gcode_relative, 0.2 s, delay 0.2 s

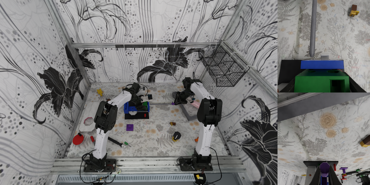R 418 -246 102, -1 38 -92, -100 -1 1, 16. L 396 5 97, 1 -61 -79, -100 -1 -1, 66. Camera -129 58 895, 64 0 -77, -1 -100 -1

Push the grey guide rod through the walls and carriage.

T1 G91 G1 X-0.4 Y-0.1 Z0.4 A0.0 B0.0 C0.0 S0.0
T2 G91 G1 X0.0 Y0.0 Z0.0 A0.0 B0.0 C0.0 S24.8
